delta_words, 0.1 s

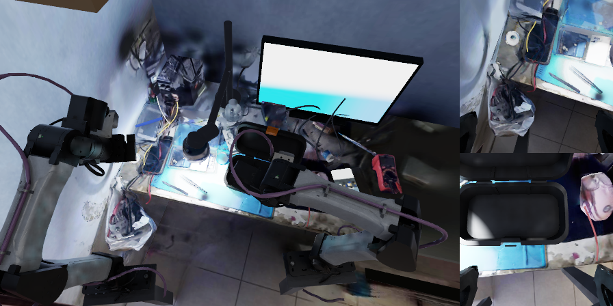R 116 715 336, 19 83 52, 94 0 -33, 89. L -315 617 390, -2 88 48, 100 -2 8, 90. Camera 937, -1 85 53, 100 2 0

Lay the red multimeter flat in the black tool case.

R right 4 down 1 away 2 tipaway 0 open 1 L right 0
